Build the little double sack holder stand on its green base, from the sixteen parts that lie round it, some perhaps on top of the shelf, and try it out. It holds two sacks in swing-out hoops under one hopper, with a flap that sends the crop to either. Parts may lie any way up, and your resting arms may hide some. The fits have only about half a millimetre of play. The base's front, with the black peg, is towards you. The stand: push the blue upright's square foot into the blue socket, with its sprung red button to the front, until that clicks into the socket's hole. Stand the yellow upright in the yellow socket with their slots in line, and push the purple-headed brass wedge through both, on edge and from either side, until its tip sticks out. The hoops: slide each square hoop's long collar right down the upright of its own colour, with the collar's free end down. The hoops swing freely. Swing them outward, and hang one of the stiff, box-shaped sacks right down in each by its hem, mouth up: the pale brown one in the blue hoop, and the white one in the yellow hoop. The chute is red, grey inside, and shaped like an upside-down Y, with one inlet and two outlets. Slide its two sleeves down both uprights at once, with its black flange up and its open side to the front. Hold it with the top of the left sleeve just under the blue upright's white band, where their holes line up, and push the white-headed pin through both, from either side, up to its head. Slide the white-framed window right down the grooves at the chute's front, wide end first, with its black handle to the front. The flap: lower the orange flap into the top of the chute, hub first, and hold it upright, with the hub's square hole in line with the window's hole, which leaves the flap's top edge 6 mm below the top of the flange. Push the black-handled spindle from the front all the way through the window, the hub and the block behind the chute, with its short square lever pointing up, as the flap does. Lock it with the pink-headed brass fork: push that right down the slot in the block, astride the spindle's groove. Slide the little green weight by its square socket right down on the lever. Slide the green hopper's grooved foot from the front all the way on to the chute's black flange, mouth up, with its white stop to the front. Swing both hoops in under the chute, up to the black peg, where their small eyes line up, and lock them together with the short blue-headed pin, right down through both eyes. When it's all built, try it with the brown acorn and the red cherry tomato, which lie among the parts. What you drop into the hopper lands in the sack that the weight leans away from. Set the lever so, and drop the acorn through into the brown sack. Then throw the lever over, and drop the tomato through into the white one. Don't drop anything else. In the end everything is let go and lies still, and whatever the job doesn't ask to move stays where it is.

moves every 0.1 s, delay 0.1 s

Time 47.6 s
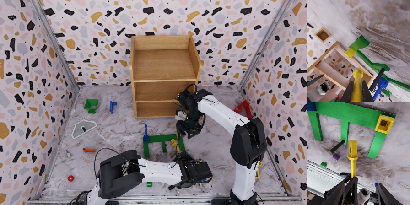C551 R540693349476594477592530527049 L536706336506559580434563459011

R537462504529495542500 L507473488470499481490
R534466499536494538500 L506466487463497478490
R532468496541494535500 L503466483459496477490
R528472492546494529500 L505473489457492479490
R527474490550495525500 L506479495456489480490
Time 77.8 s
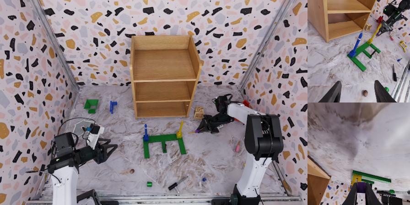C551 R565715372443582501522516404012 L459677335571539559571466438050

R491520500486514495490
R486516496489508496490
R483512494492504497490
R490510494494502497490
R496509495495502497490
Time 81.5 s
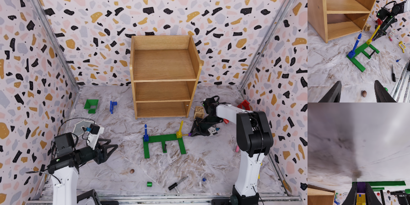C551 R556722370449586494507497400012 L459677335571539559570465438050

R500500500
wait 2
R501499499
R502498498499499502500
R504498498
R504498497
R505496499
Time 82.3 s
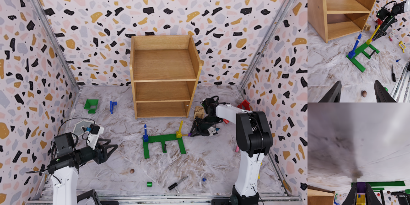C551 R556722370450586493507496400012 L459677335571539559570465438050

R506494502502498502500
R504494503503498502500
R505493504503498503500
R505493504504498503500
R506493507505498503500
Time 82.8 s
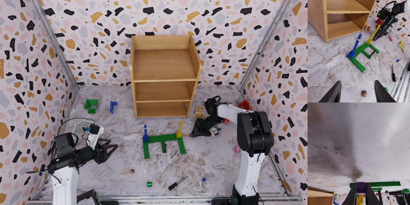C551 R559722369450586492508495400012 L459677335571539559570465438050

R505493509506498503500
R503494509506498503500
R498494507505498503500
R494494505504499502500
R494494505503499502500
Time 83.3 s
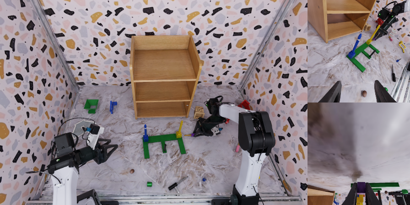C551 R560722370449586493508497400012 L459677335571539559570465438050

R495494505503499502500
R496494505503499502500
R496494505503499502500
R496494505503499502500
R496494505503499502500
R496494505503500502500
R497495505503500502500
R498496504503500501500
R499497503
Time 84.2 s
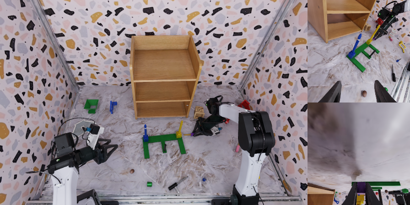C551 R560721371448585494509498400012 L459677335571539559570465438050

R499497502
R500497501
R500497500
R500498500
R500498499
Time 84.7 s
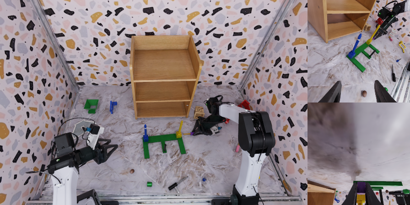C551 R559720372448585495509500400012 L459677335571539559570465438050

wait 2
R501501498
R501502498
R501502498
R501502498
R500502499
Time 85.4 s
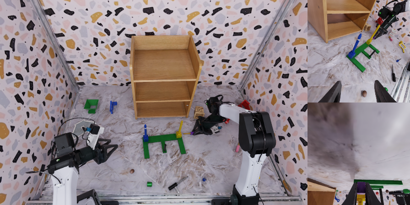C551 R559720372448585496509501400012 L459677335571539559570465438050

R500501499
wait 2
R501503498498500499500
R501506497497500498500
R501507496496499497500
R499506498497499497500
R497504499498499497500
R497503502
R496502504499499498500
R496501505500499498500
